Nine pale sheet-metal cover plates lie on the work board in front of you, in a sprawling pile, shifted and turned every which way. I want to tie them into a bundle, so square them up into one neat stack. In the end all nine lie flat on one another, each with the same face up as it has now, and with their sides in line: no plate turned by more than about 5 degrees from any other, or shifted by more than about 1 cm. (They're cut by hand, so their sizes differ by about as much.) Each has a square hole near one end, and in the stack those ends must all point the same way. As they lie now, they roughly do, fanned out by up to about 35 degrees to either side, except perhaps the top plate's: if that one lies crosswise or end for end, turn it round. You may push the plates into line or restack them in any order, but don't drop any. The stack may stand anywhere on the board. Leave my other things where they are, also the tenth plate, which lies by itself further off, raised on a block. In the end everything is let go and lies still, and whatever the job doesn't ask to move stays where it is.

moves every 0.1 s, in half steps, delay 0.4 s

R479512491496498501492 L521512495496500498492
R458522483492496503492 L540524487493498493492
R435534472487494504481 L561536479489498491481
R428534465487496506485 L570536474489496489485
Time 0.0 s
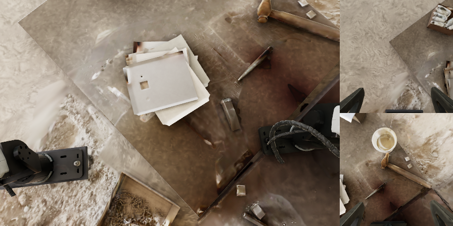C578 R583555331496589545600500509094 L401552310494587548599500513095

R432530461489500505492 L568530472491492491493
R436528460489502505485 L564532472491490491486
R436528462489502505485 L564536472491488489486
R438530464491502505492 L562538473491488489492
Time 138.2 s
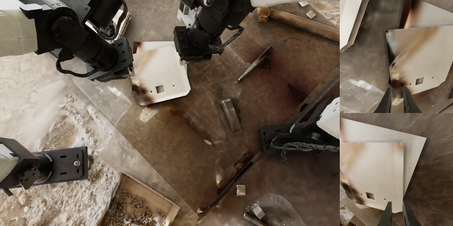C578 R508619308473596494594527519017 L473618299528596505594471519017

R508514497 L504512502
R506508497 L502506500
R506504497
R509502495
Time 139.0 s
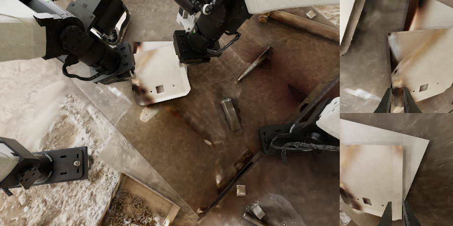C578 R507622308473596494594528520017 L473622300528596506594471520017

R507500495
R504500497
R504500497
R504500497
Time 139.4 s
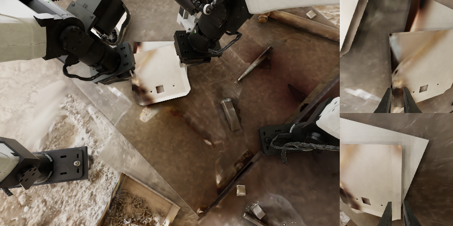C578 R508622308473596494594528521017 L473622300528596506594472521017

R504500497
hold
hold
hold
hold
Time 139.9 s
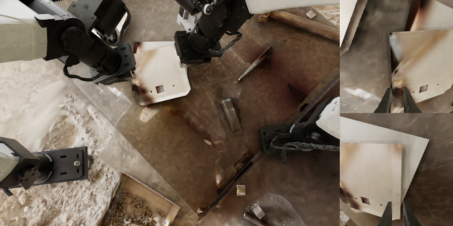C578 R508622308473596493594528521017 L473622299527596506593472522017

hold
hold
hold
R500504500 L500506502500502500500
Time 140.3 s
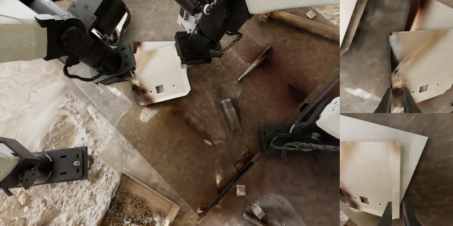C578 R508623307473596493594528521017 L473622299527596506594472522017

R500510500502502500500 L500512504
R500514500 L501516504500504500500
R496510503502504500500 L500516504
R491510509 L500518504
R487514510506504503500 L500518504
R487514510506504503500 L500518504
R489514511 L500512504
R488510513 L500506504
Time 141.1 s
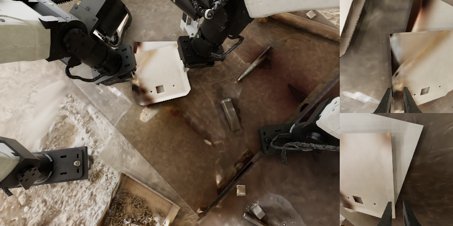C578 R510624306475597491594526521017 L473624300527596506594472521017

R486508512 L500504504
R489506511 L500504504
R489506511 L500504504
R491506509 L498504502
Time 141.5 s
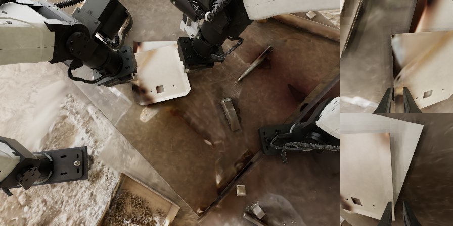C578 R510625306475596491594526521017 L473626300527596506594472521017

R495504507
R497502506
hold
hold
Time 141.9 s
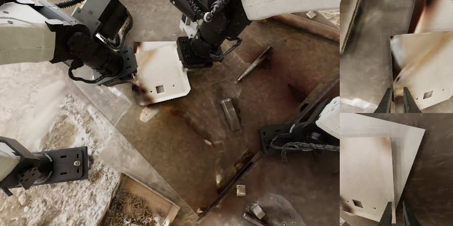C578 R509626307474596492594527520017 L473626300527596506594472520017

hold
hold
hold
hold
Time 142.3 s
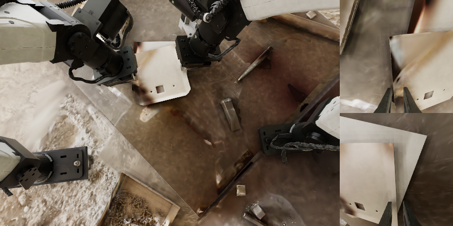C578 R509626307473596493594528519017 L473626300527596506594472519017

hold
R494498497 L506498503
R489496495 L514498504
R481496494 L520496504
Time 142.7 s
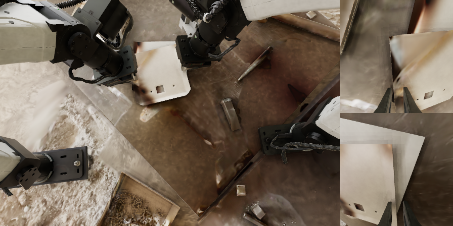C578 R509626308474596494594527519017 L473626300527596506594472519017

R475496493 L527494507
R466492496499496508500 L533490514505502493500
R462490499500494516500 L538488517508502487500
R447484502499492524500 L553480525513504479500
R429478501500490532500 L570472533516506470500
R429472501500490532500 L569466531516506472500
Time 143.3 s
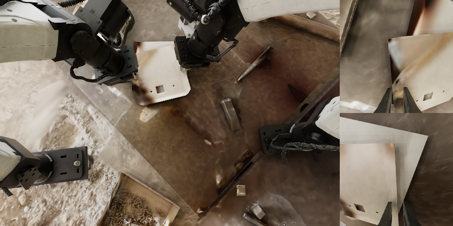C578 R508626307475597495595526518017 L474626300527596506594472520017

R431468502500490530500 L567460528516506472500
R433448502500490530500 L565440528516506472500
R433428502500490530500 L565420528516506472500
R437412502501492528500 L559404529513508473500
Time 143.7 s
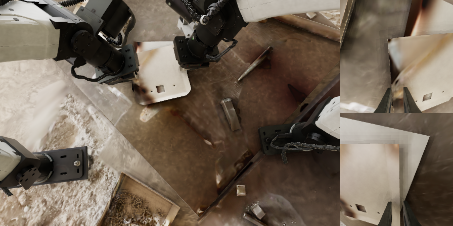C578 R508626307474597495595526519017 L474626301527596506594472519017

R433396506501492528500 L553390531513508473500
R429386507502494531500 L549382530513510473500
R424378509504496533500 L543380529515512474500
R422382508506498533500 L541388529515514474500
R420386510506498533500 L537396529513516473500
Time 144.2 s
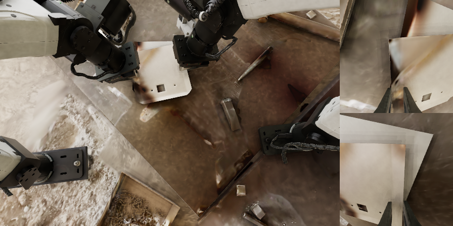C578 R507624307475597493595526518017 L475624302527596505594472519017

R399400520508506535500 L517416540511522473500
R382412528508512535500 L498432552509528473500
R373426533508516535500 L491444553509532473500
R367442536504518531500 L487456553507538477500
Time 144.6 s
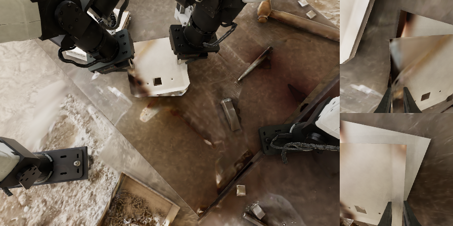C578 R505617309476597492595525517017 L473616304526596505595473518017

R369452536503520529500 L488466549503542478500
R373452537504520529500 L491470541501542478500
R370446538506522529500 L489468539499542476500
R368442540506522529500 L487468537499544476500
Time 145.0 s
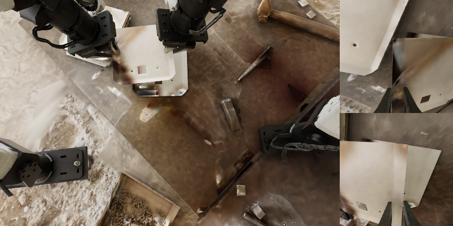C578 R497611313472596497595528510017 L464611311527596505595472513017

R368442542506524529500 L488470533497542475500
R366444544506524529500 L486472531493542475500
R364444542506526529500 L487474527491544475500
R368444542508526529500 L490474519489542476500
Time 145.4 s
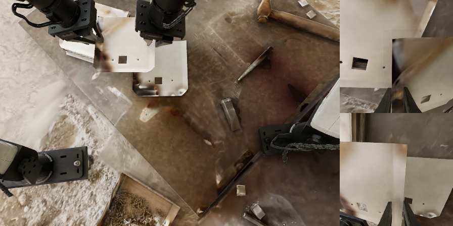C578 R486611318472596501596528497017 L453611320526596501596474500017

R376444541508524529500 L497474510487538476500
R387442536508522529500 L506474501485536476500
R395444535509518527500 L515474494483532476500
R403444532511514528500 L520476484481528477500
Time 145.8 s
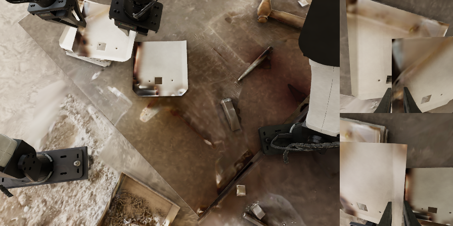C578 R473611324472596505595528484017 L441611331526597499596474486017

R416446524511510528500 L532476470481520477500
R431454522511504528500 L545484461478516479500
R439460521513500528500 L554492458478512479500
R440462525513500528500 L555492461478508479500
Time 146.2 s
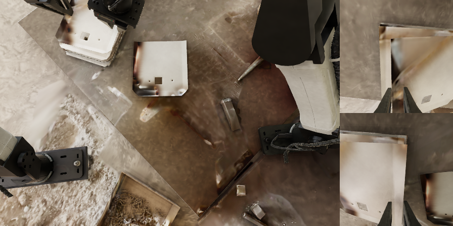C578 R464611329473596508592529473017 L432611340526596496593474473017

R440466525513500528500 L553496460480506479500
R440470525515498528500 L553496460480506479500
R440474527514498530500 L555500461482506480500
R440480527514498530500 L553506460482506480500
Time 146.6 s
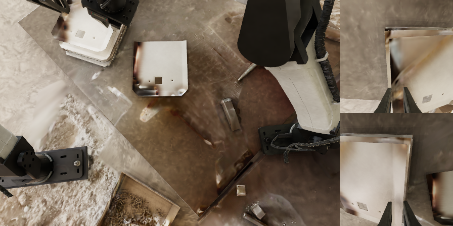C578 R461611329473596508591528469017 L431611341526596494591473469017

R440476527514498530500 L553506460482506480500
R438464527514498530500 L553500462482506480500
R438458527514498530500 L555496464482506480500
R438456527514498530500 L555494464482506480500
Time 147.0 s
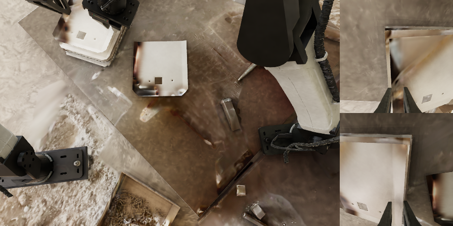C578 R462613329474596508591527469017 L431613341526596494591473469017

R438456527514498530500 L553494464482506480500
R438456527514498530500 L553492464482506480500
R440456527514498530500 L553490464484506480500
R440456527514498530500 L553488464484506480500
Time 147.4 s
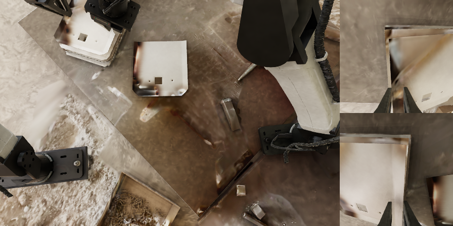C578 R462615329474596508591527469017 L431614341526596493591473469017

R438456527514498530500 L553488464484506480500
R440464529514498530500 L553496464482504480500
R442472531514496530500 L555500464482502480500
R443476533512496530500 L555504464482500480500
R443480535512494530500 L555508464482500480500
R445482538512494530500 L555508464482498480500
R445486538512494530500 L555508464482498480500
